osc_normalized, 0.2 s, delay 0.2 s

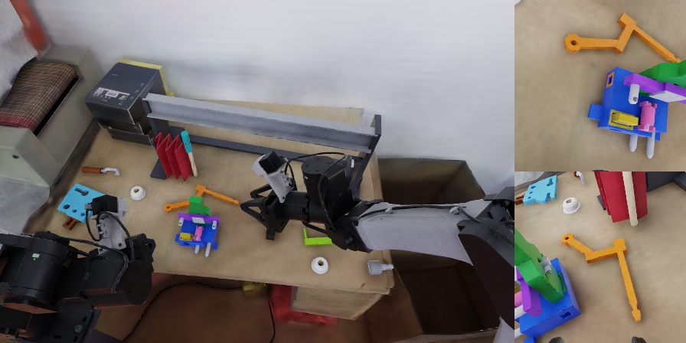R 287 32 86, 20 89 -42, 91 -32 -25, 39. L 151 204 99, 70 -13 -71, 23 -89 39, 0. Camera -49 -39 673, 57 10 -81, 17 -99 0

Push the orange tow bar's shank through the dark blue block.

[0.048, 0.038, -0.049, 0.020, 0.016, -0.003, 0.14, -0.001, -0.003, 0.003, -0.001, -0.005, -0.001, 1.00]
